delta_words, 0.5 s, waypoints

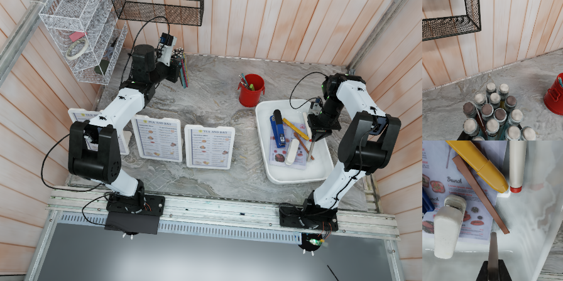R 401 821 435, -6 97 -24, 100 5 -4, 10. L -105 662 658, 48 33 82, 87 -1 -50, 31. Camera 921, 2 89 46, 100 -2 0

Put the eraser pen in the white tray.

R left 2 down 25 away 9 tipnear 2 tipleft 2 close 4 L right 0 tipaway 0 close 31
